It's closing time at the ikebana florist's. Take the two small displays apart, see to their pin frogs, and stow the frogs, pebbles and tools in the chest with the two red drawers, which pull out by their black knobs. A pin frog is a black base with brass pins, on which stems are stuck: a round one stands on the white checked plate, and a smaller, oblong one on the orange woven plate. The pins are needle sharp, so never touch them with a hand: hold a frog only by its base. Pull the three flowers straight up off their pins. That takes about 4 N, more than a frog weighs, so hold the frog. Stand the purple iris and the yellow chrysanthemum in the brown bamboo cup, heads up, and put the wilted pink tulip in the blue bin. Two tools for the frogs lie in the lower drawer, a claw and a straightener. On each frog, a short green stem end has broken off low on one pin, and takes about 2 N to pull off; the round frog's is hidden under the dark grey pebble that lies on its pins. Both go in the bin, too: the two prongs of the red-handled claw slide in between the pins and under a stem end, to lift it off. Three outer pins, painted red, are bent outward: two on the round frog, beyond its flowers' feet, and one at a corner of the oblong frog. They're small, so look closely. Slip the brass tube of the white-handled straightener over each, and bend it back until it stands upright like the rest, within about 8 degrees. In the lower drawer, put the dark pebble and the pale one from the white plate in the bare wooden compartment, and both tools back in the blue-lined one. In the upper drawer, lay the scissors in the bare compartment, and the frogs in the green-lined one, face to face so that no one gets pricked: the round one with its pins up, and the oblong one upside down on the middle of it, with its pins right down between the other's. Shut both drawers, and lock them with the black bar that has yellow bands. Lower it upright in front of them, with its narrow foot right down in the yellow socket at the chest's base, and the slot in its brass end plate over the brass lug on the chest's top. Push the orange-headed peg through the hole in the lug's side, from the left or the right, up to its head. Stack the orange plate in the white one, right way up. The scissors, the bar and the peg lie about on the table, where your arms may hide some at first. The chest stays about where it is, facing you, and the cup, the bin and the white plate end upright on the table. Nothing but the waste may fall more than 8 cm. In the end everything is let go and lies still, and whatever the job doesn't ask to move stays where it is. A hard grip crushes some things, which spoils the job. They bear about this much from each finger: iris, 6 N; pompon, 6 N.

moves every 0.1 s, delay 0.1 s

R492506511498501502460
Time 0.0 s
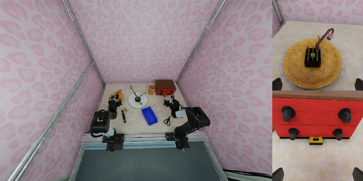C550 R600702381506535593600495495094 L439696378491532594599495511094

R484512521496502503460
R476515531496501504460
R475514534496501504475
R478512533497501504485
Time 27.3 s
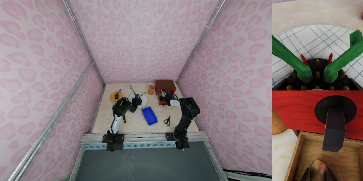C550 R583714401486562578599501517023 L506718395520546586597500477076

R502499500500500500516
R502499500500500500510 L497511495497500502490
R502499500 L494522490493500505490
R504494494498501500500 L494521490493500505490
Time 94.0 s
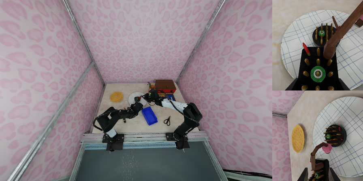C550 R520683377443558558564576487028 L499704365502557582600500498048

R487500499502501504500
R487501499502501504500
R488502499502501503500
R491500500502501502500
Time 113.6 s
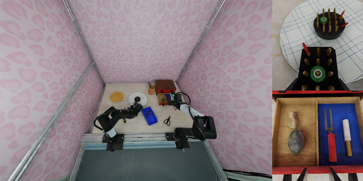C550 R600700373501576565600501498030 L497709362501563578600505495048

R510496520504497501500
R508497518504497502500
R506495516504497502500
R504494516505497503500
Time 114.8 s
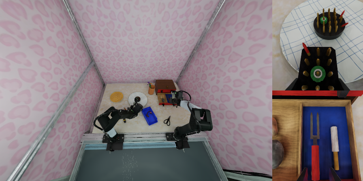C550 R607703379505579561600497497030 L497709362501563578600505495048

R497492509505498504500
R497493508505498504500
R497494508505498503500
R498495506504499502500
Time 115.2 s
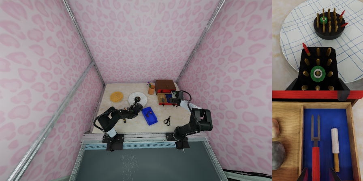C550 R607703380503578562600498498030 L497709362501563578600505495048

R498497504502499502500
R499499501
hold
hold
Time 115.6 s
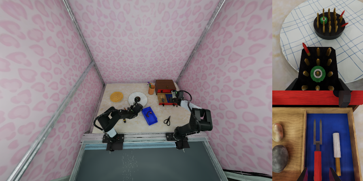C550 R607702381500576564600500499029 L497709362501563578600505495048

hold
R500506506502500499500
R499511511503500499500
R499511511503500499500
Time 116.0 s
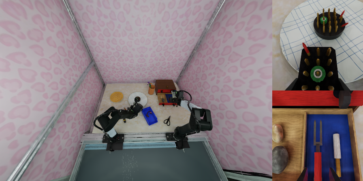C550 R607702382500576565600500499029 L497709362501563578600505495048

R498513507
R499513503
R498515501
R498517498498500500500
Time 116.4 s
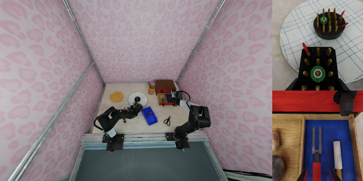C550 R607704386500574568600500499029 L497709362501563578600505495048

R498516497497500500500
R497515497497500500500
R497515497496500500500
R497515497497500500500
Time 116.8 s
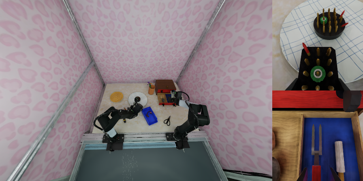C550 R607708387500575567600500499029 L497709362501563578600505495048

R497511497
R497507497
R497505497
R497505496
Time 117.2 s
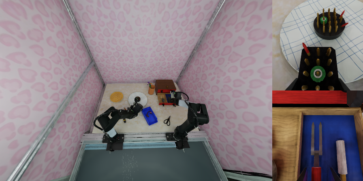C550 R607710387500575566600500499029 L497709362501563578600505495048

R497505495
R497506495
R497506495
R498505495
R499504497
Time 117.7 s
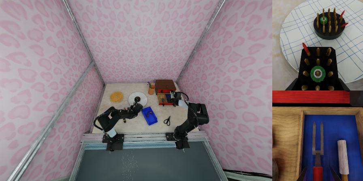C550 R607710387500576566600500500029 L497709362501563578600505495048

R500502498
hold
hold
R501500500499501500476
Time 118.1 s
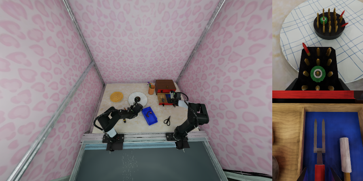C550 R606711386500576565600501500029 L497709362501563578600505495048

R501499500500500500476
R500500500500500500490
R500499500500500500494
R500499500500500500494
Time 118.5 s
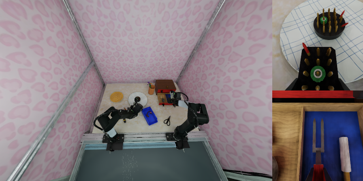C550 R606711386500576565600501499012 L497709362501563578600505495048

R500499500500500500494
R500497496497500500490 L502497501499507500490
R499494492495500500490 L505494503499515500490
R499483491494500500490 L504487503499523500490
R499473491495500500490 L501484504500527499490
R497463495498498500490 L501483502500529499490
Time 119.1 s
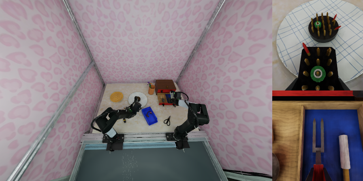C550 R606710384500578562600501499012 L497705364510564576599504483048

R495455500502496500490 L504483502500531499490
R491462497502490500490 L510486497500533498490
R488472492502484499490 L514489493500535498490
R482482483500478500490 L517492488500535498490
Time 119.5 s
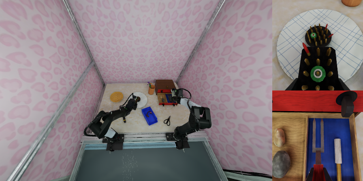C550 R605700384499578563600500502012 L495698367530563572592502460048

R477486478500473500490 L518493486499535498490
R476487474500471500490 L519493484500535498490
R475490470500470500490 L520490485501535497490
R474493467499470500490 L524486485502534495490
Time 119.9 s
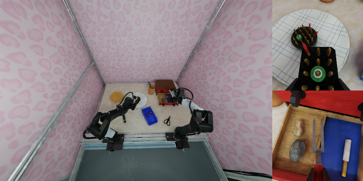C550 R600695379485578561597499525012 L497698364548564560577502436048

R474494465498470501490 L526485485502533494490
R474494465498470501490 L527489482502533494490
R474493465498469501490 L527495480500533495490
R472493465498469502490 L526500479499532496490
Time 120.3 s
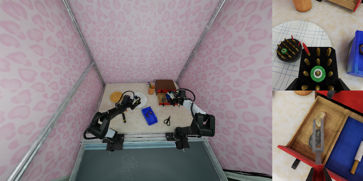C550 R594694371471579554587498549012 L502694362564561546557502418048

R471491465499469502490 L525501480499531496490
R472488466499469503490 L530503475499531495490
R472484467500469503490 L535506470499532495490
R473483468501469503490 L538510464498532495490
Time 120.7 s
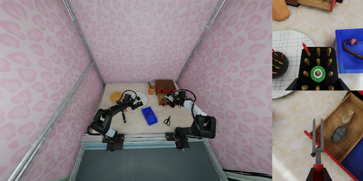C550 R588694363459581542571499571012 L508694358574561529535503406048

R472483467500469503490 L540511460497533495490
R471484466500469503490 L538510466496529495490
R471483465499469504490 L535508472496524495490
R472484465499470504490 L537505477496518495490
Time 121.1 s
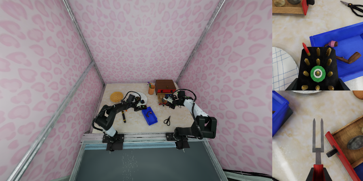C550 R582691356450581530549498587012 L519698351579561509509503400048

R472485465498471504490 L538504478495513495490
R478489471497478505490 L530502482495509495490
R479489474497481505490 L519500488495506495490
R480489476497481505490 L509498494496503495490
